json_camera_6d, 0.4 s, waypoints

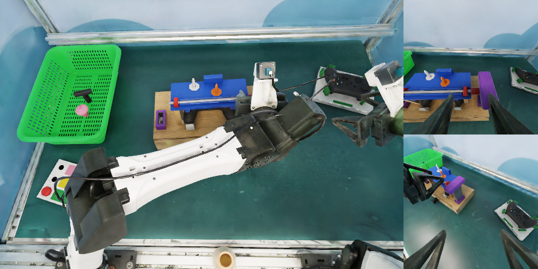R 326 -53 539, -47 -30 83, 80 -55 25, 91. L 124 -95 589, -2 -65 76, 100 -5 -2, 58. Camera 708, -5 -47 -88
{"right": {"position": [0.326, -0.053, 0.539], "rotation": [-0.386, -0.780, -0.493, 0.796, -0.552, 0.248], "gripper": 0.091}, "left": {"position": [0.124, -0.095, 0.589], "rotation": [-0.054, -0.758, -0.650, 0.998, -0.051, -0.023], "gripper": 0.058}}

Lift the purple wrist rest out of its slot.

{"right": {"position": [0.326, -0.053, 0.539], "rotation": [-0.386, -0.781, -0.491, 0.797, -0.551, 0.250], "gripper": 0.091}, "left": {"position": [0.166, -0.092, 0.579], "rotation": [-0.047, -0.710, -0.703, 0.999, -0.050, -0.016], "gripper": 0.058}}
